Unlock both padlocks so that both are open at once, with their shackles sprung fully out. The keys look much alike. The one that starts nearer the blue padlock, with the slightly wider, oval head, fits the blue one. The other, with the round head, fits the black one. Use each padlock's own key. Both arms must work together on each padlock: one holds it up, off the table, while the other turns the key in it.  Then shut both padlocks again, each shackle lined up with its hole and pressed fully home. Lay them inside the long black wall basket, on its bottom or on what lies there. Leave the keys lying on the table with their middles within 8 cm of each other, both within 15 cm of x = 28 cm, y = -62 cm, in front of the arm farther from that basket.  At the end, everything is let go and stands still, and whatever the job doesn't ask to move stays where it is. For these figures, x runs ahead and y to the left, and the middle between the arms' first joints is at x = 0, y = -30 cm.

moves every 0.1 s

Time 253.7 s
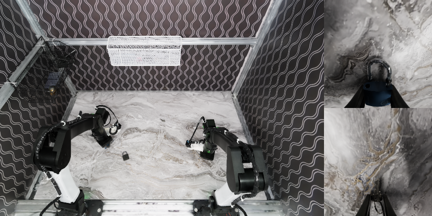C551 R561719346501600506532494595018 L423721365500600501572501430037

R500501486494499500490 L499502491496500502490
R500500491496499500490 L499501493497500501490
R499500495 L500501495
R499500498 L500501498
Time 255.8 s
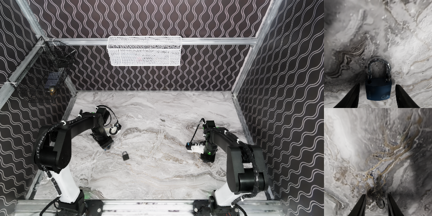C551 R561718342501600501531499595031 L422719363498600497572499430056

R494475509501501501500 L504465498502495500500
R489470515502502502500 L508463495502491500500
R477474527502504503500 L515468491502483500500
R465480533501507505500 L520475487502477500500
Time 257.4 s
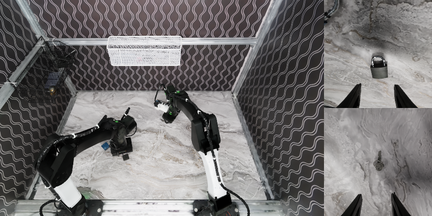C551 R511710400482597517554495584044 L452712346498600497596503529051

R484518512499505503500 L503514498502488498500
R487514509499503503500 L501513499501493499500
R490508507500502503500 L501509500501496499500
R491505507501502503500 L501506499
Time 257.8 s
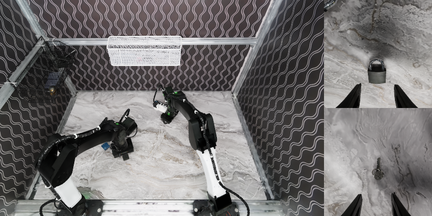C551 R509714401483597516556497583044 L452714347499600499593501536051

R492503506501502503500 L499505497
R492503506501502503500 L499505496
R492503505501502503500 L498504496
R492503505501501503500 L498504496
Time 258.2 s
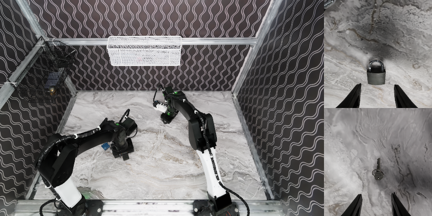C551 R509714401482597516557497582044 L452715346499600499593501537051

R493503505 L498503497
R494503505 L500501498
R496501504
R498499503
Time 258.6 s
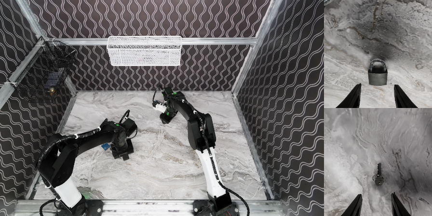C551 R507715402480597516557498582044 L452716346499600499593502537051

R499498502
hold
hold
hold
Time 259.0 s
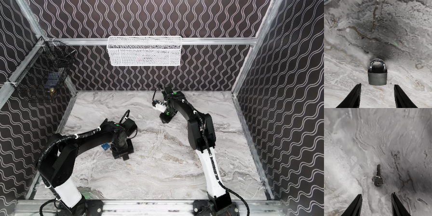C551 R507715402480597517557498582044 L452716346499600499593501537051

hold
R499502502 L499502501
R498504504501500501500 L499505502
R496507505501499502500 L499509503
R495510505 L498511504
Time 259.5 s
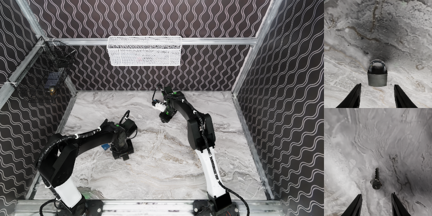C551 R506715404479596518557497582044 L452717346499600499593501537051

R496512504 L498513504
R497512503501499501500 L498513504
R497508502 L499510503
R498505501 L499508503
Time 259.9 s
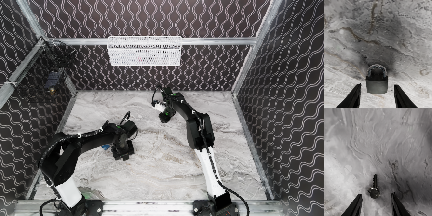C551 R505718406478596519557497582044 L452719346499600499593501537051

R499505498 L499506503
R501505497 L499505502
R501506496 L499504502
R502505495 L498503501
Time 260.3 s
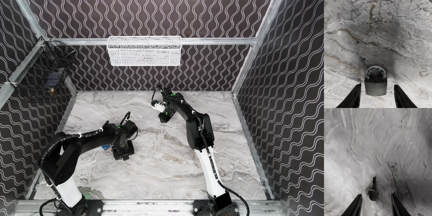C551 R505718406477595520557497582044 L453720346500600499593501537051

R502505496 L498503501
R501502497 L498503501
L498503501
R500498500 L498502501
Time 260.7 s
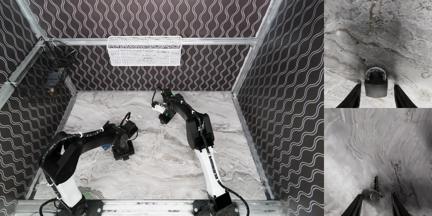C551 R505720405478596518557498582044 L452721346499600499593501537051

R500497500 L499501501
R500497500 L499500501
R500497501
R500497500
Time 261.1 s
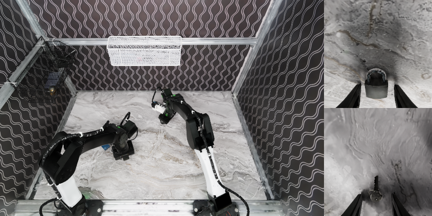C551 R505720405478596518557498582044 L452721346499600499593501537051

R500497500
R500497500
R500497500
R500497500
R500497500
R500497501
R500497500
R500497501
R500497500
R500497500
R500498500
R500497501
R500497500
R499499500500502500500 L498502501500499500500
R498501499500504500500 L496504502
R499503498500504500500 L495507501
R500506498500504500500 L496508499
R501506500501503500500 L499507497
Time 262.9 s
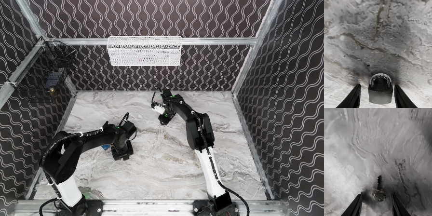C551 R505720404478596518557498582044 L451722346499600498593502538051

R502506502 L501506498
R502506502 L501505498500500500460
R502506502 L501505498500500500460
R502506501 L499503497500500501466
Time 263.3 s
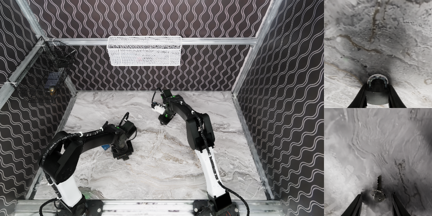C551 R505720404477596519557497582044 L451722347500600499593500538032

R502506501 L499502496499500501469
R502506501 L498502496499500501469
R502506501 L498502495499500501469
R502506500499502499460 L499502496
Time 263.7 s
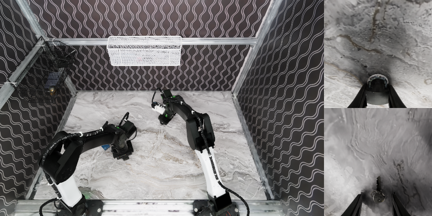C551 R505720404477595520559497581034 L451722347500600499593500538032

R502506500499501499460 L499502496
R502506498498500499477 L498502495
R502505498499500499484 L498502496
R502505498499500499484 L498502496
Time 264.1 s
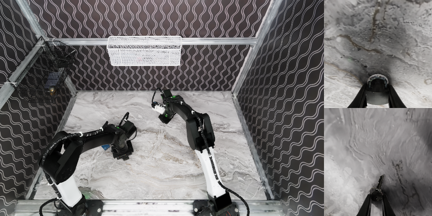C551 R505720404477595520559497580016 L451722347500600499593500538032

R502505498499500499484 L498502496
R502505499 L498502496
R502505498 L498502496
R502505498 L498502496
R502505498 L498502496
R502505498 L498502496
R502505498 L498502496
R502505498 L498502496
R501505498 L498502496
R501502499 L498498496
R501500499 L497494496
R502496495 L498485497
R504493491 L498476497
R508493477 L500465498502501499490
R513492465 L505455502506503496490
